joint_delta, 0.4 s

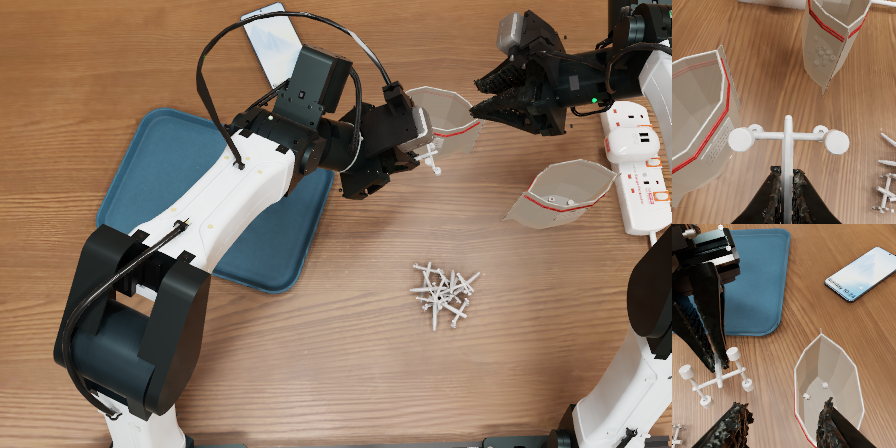R joints -6 115 103 -69 -55 -73, 419 -151 213, 17 80 -57, 96 -27 -9, 28. L joints -27 111 79 -24 42 41, 371 -62 145, 8 -79 -61, -99 -14 5, 4. Camera 30 40 900, 32 -1 -95, -3 -100 0

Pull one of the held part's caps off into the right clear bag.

R443433438457481397499 L471600670378588605496
